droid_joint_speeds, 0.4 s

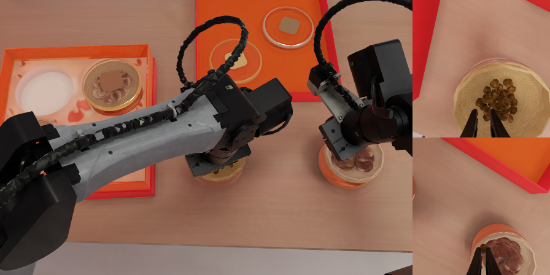R joints 16 77 52 -45 -3 -15, 273 -219 94, 30 15 -94, 52 -85 3, 7. L joints -57 119 95 -66 -11 -81, 241 -5 59, 16 11 -98, 40 -91 -4, 17. Camera -4 0 725, 39 0 -92, 0 -100 0

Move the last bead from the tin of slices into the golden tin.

[0.86, 0.46, 0.50, -0.22, 0.19, 0.84, 1.00, 0.29, -0.83, -0.47, -0.13, -0.06, 0.76, 0.36]
